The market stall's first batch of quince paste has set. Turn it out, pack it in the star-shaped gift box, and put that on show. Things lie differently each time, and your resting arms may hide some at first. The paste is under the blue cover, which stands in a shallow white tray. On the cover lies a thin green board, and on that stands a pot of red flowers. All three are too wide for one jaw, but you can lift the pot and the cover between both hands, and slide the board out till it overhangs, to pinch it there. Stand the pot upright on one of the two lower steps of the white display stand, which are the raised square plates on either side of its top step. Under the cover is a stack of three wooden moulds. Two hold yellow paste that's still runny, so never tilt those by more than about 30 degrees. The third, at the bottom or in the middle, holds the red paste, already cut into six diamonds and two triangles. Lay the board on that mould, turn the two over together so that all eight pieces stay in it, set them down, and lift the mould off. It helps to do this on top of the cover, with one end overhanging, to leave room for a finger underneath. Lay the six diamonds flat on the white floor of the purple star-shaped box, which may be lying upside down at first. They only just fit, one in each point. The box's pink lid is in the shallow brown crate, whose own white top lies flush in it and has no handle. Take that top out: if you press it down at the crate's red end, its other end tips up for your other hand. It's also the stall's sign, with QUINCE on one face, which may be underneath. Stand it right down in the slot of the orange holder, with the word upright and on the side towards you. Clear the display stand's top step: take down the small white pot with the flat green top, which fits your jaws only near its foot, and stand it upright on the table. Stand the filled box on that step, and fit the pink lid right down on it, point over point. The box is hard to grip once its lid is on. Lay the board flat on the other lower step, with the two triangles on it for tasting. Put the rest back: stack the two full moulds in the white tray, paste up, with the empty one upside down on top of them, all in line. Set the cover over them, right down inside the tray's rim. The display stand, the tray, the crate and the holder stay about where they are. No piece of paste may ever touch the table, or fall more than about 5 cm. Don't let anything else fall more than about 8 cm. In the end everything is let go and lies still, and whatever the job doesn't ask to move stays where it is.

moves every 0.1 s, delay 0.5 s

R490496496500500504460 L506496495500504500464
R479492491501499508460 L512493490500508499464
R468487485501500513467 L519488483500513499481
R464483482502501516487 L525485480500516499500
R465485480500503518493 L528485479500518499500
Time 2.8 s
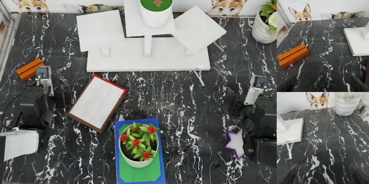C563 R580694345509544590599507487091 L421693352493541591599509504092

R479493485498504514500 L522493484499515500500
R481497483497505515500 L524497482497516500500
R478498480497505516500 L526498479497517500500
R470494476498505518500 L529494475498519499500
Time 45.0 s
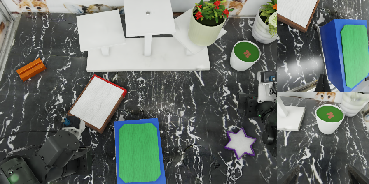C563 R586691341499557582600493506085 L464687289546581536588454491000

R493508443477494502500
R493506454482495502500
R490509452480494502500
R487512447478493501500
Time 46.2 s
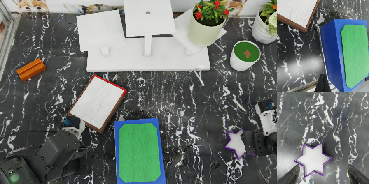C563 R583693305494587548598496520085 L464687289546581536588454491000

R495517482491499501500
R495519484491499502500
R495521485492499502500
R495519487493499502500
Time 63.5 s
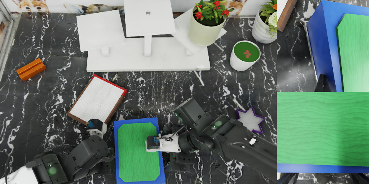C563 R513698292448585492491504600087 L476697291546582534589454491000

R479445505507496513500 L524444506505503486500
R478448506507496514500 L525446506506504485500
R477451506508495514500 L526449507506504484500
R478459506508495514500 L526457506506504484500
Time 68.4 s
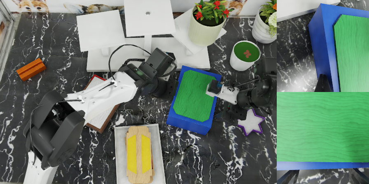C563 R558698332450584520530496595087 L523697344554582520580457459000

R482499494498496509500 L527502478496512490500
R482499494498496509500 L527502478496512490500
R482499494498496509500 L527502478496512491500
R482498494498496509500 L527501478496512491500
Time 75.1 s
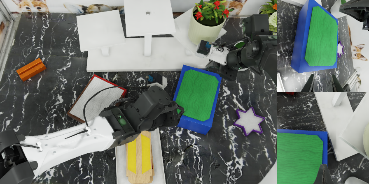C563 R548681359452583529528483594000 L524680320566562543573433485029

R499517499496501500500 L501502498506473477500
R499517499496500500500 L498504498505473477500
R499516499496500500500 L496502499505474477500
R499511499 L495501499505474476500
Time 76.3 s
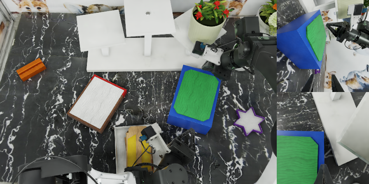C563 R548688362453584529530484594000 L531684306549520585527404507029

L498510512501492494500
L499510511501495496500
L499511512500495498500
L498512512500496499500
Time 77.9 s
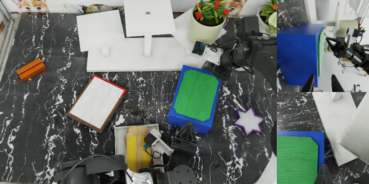C563 R548688362453584529530484594000 L532689313531507595500400507029

hold
hold
hold
hold
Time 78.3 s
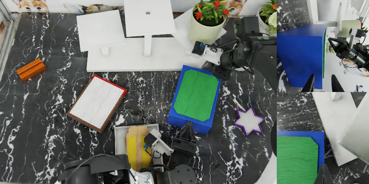C563 R548688362453584529530484594000 L532691314531507595502400507029

R499504500
R498508500
R499510500
R499512500
R499511495
R498510491
R497508488
R497503487
R497503484
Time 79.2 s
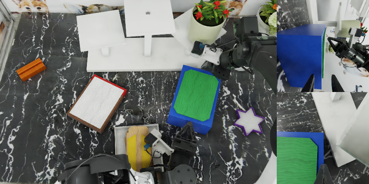C563 R547688363453583529530484594000 L532691314531507595501400507029

R496503481
R497503480
R498503479
R498503479
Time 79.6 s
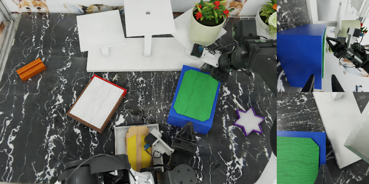C563 R547690362453583529529483594000 L532691314531507595501400507029

R499503479497500499500
R500503481497501498500
R500503481497501498500
R500503480497501498500
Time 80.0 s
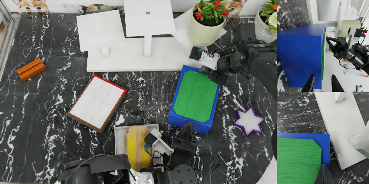C563 R545690360452582531529482594000 L532691314531507595501400507029

R501503481497501498500
R502503484498501498500
R503503488498501498500
R503503489498502498500
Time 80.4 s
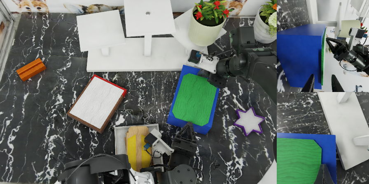C563 R544690357452582531529482594000 L532691314531507595501400507029

R503503489497502498500
R503503489497502498500
R503503490497501498500
R503502493
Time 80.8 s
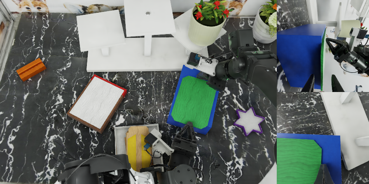C563 R543690355452582530528482594000 L532691314531507595501400507029

R503502495
R502502496
R502502497
R501502498
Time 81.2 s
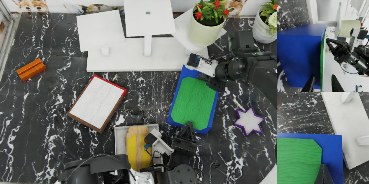C563 R544690354452583530529482594000 L532691314531507595501400507029

R501502499
R501502499
R501502499
R501502499
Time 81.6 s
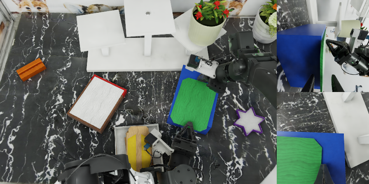C563 R544690353453583530529483594000 L532691314531507595501400507029

R501502499
R501502499
R501502499
R500502499
R500502499
hold
R501502499
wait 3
L500500500500500500470
L500500500500500500470
L500500500500500500488
L499501500
hold
hold
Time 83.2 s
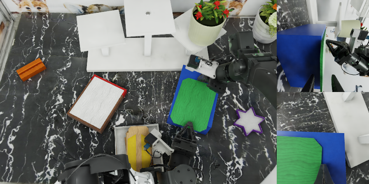C563 R544690353453583530529483594000 L532691314531507595501400507021

L498490500
L497480500
L487470496500498502497
L477461493501497502497
L477469493501497502498
L470471494501495502498
L464472493502494501498
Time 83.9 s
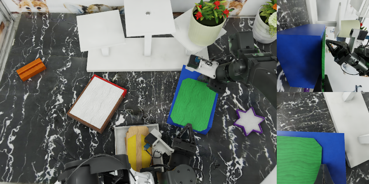C563 R544690353453583530529483594000 L532690314531507595502400507004

L457471492502493502498
R500494499 L454470491502492501498
R499487498 L454473491502492502498
R499481498 L453477491502492503498
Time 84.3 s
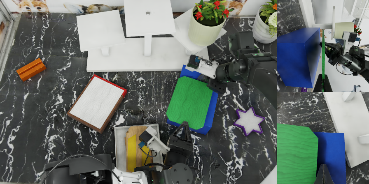C563 R544690353453583530529483594000 L528683313530508595505400507003

R497477498499504500500 L452481492502492504498
R495474500500507500500 L451483492502492504498
R492470503502509501500 L451484492502492504498
R489469503503511501500 L450486492502491503498
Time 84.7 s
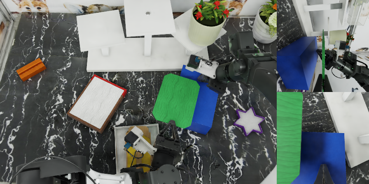C563 R544690352453584529529484594000 L516676311525508596508401507003

R486467505504513501500 L449488492502491503498
R485465508505515501500 L449491492502491504498
R483465508506516501500 L448494493502490504498
R483465508506517501500 L448496494502490504498
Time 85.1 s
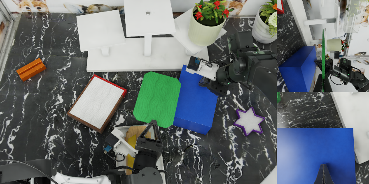C563 R544690347456587522532492595000 L502671309520508598511401506003

R481465507506518502500 L448498495502489504498
R479466505506518502540 L447499496502489504498
R478466504507519502540 L446500496502488503498
R477467504507519502540 L447502496502488503498
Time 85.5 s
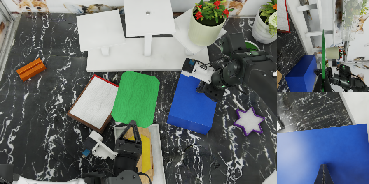C563 R542690341462591516541501591000 L488668307513507599513401505003

R475468501506519502540 L446500502501486502498
R473469499506520503540 L446499506501485500498
R472470499506519503527 L449498508500485499498
R469469498507520504510 L464495517499489496498
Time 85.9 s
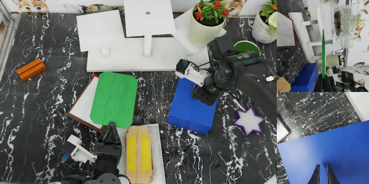C563 R538688336470594514554505584025 L474667306506506600515401505003

R467469497507520504500 L479491528497494494498
R466469497507520505500 L491487534497498492498
R464470496507521506500 L505483539498506490498
R463473494507522507500 L512483541500513490498
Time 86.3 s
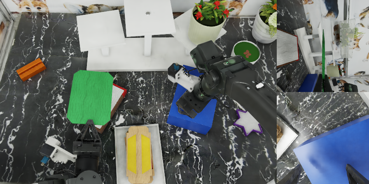C563 R532687329478597511566506575083 L459666307494505600514401505003

R461476492506521507500 L515484542502516490498
R459479490506521507500 L515483537505520493498
R458482489505522508500 L515477532509522494498
R459486489504522508500 L513475527512522495498
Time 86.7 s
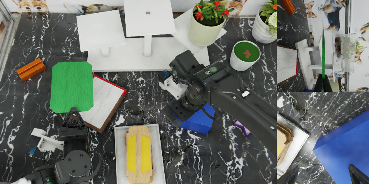C563 R525686320486599509577505564090 L449663316483508598509401510003

R459491487503522507500 L514477517511518496498
R458494486502522507500 L514480507510513497498
R458495486502521508500 L512483500508509497498
R460497487503521509500 L506485499507505498498
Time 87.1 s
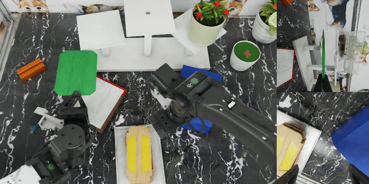C563 R517686311492599507586503551090 L449665329491514599507401514003

R462497490503520509500 L503488498506503498498
R464497493503517509500 L502490498505502498498
R466497496503515509500 L501491498504501498498
R469494502504511510500 L500492499503501498498
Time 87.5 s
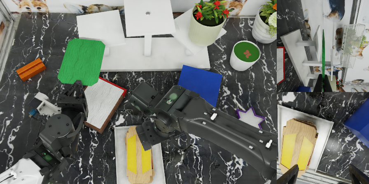C563 R509688299498600503594501535090 L452662335505509599506401508003

R470495506505508511500 L499494499
R471496508505506512500 L499496499
R471498508505505512500
R472500507505504511500
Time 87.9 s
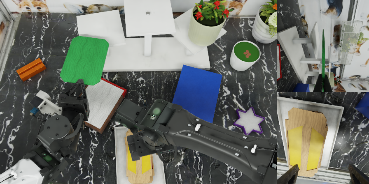C563 R505692292501600501598499520090 L453660335508506599505400505003

R473501507505503511500 L499502500
R472501507505503511500 L499502500
R472501508505503511500 L499502500
R472498509505502511500
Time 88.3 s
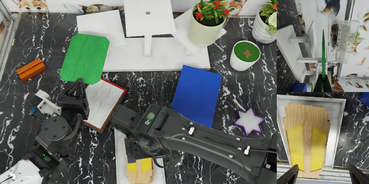C563 R503693291502600501599498515090 L453659335509504600504400503003

R473496510505501511500
R474494510505501511500
R475493510505501511500
R475493510505501511500
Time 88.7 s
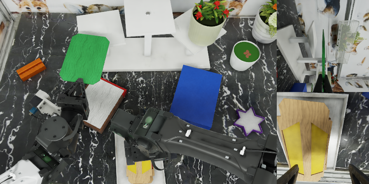C563 R503695290502600500599498512090 L453659335509504600504400503003

R475493510505501511500
R477493509504501510500
R481493507504500509500
R485493506503500507500
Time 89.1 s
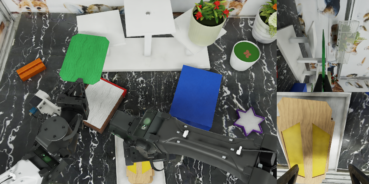C563 R502696289502600501599498512090 L453659335509504600504400503003

R489494504502500505500
R494494503501500503500
R497496501
R500498500
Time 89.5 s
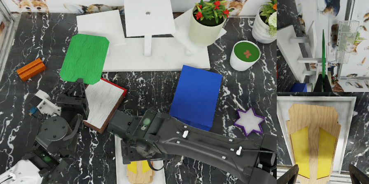C563 R499696291498600503599502511090 L453659335509504600504400503003

hold
hold
hold
hold
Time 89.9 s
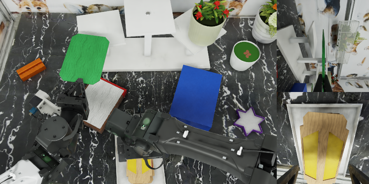C563 R496695292493600505599507511090 L453659335509504600504400503003

hold
R502499499
R502499499
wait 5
R498502501500501501500
R495505501500502501500
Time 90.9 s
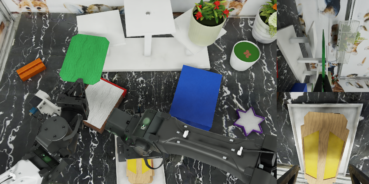C563 R496695292493600505599507511090 L453659335509504600504400504003

R495511501500502500500
R495516501499502498500
R496521501498501497500
R498524501498501495500
R498523501498501496500
R498517501499501497500
R498516501
R499517500499501497500
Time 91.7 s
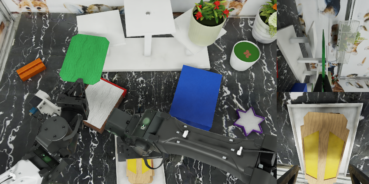C563 R496696292493600505599507510090 L453659335509504600504400504003

R500520500498500496500
R501522500498500495500
R501518500498500496500
R500514500
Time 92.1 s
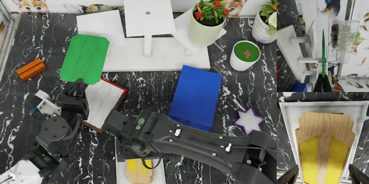C563 R495699292495600503599504509090 L453659335509504600504400504003

R499511500
R499510500
R499510501
R499510500
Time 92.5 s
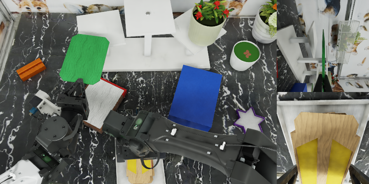C563 R495702292497600502600502509090 L453659335509504600504400504003

R500509500
R499505500
hold
hold
hold
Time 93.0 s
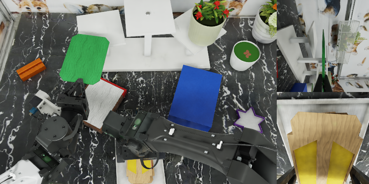C563 R495703292498600502600501509090 L453659335509504600504400504003

hold
R501501500500500500470
R501501500500500500470
R501501500500500500483
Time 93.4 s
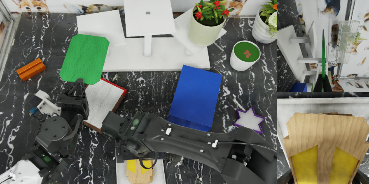C563 R495705292499600501600501509090 L453659335509504600504400504003

R501500500500500500483
R501500500500500500483
R502491500
R503482501
R510476503
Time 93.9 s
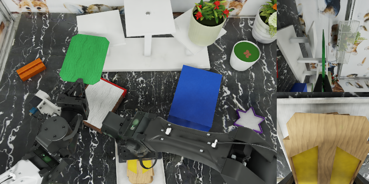C563 R495705292499600501600501509077 L453659335509504600504400504003

R515470505
R521469507
R524468508
R524472506
R519481501
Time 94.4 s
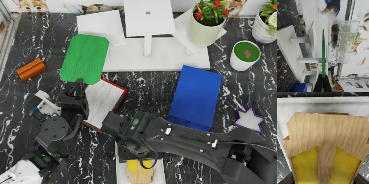C563 R495704292500600501600500509077 L453659335509504600504400504003

R517486499
R516487500
R516486501
R515484502
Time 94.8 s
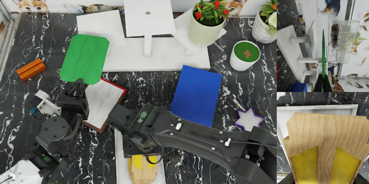C563 R500699295499600501600501508077 L453659335509504600504400504003

R514484501
R513485500
R514486500
R511488499
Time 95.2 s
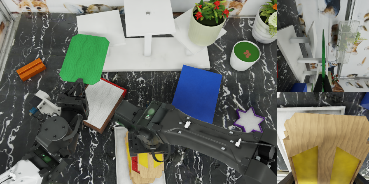C563 R504697296500600500600500508077 L453659335509504600504400504003

R509489499
R506489498
R506489498
R505489498
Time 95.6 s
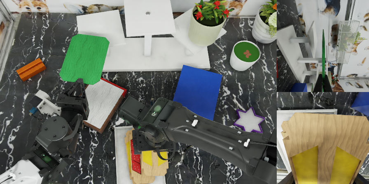C563 R506695296500600500600500508077 L453659335509504600504400504003

R505489498
R504491498
R503495499
R502499499
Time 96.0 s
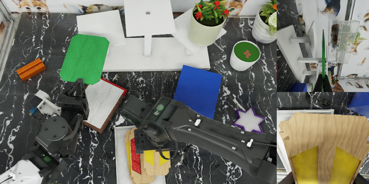C563 R508695296500600500600500509077 L453659335509504600504400504003

R501502500
hold
hold
hold
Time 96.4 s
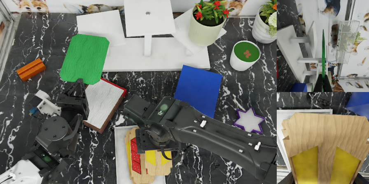C563 R509692296498600501600502509077 L453659335509504600504400504003

R501501498501496499490
R502501495501492499490
R507501493501485498490
R510499493502479499490
R512497493502475499490
R514496494502473500490
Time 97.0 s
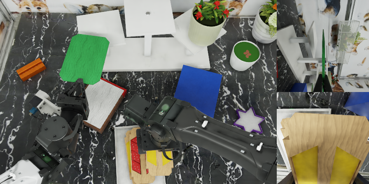C563 R509692296499600501600501510077 L453659335509504600504400504003

R516496496502472499490
R519497497502471499490
R522497499502471499490
R526498502501471499490
